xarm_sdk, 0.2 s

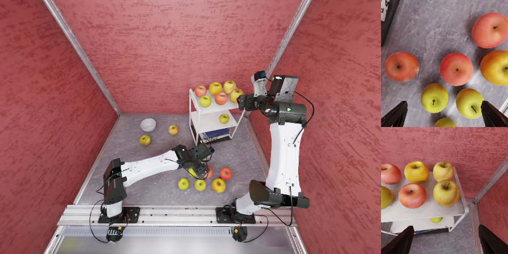R 415 -332 451, 89 8 -45, 14 -99 9, 87. L 222 -123 133, 24 -35 -91, -82 -58 0, 91. Camera -52 -62 799, 64 -1 -77, 0 -100 1
right.set_servo_cartesian([415.4, -331.8, 450.9, 168.7, -62.4, 18.1])
right.set_gripper_position(806)
left.set_servo_cartesian([221.7, -123.0, 132.7, 179.7, -25.1, -54.7])
left.set_gripper_position(850)

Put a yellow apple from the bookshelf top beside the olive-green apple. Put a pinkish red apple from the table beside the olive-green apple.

right.set_servo_cartesian([431.7, -331.9, 435.2, 169.6, -59.4, 16.9])
right.set_gripper_position(797)
left.set_servo_cartesian([212.1, -132.0, 119.6, 180.1, -21.1, -58.3])
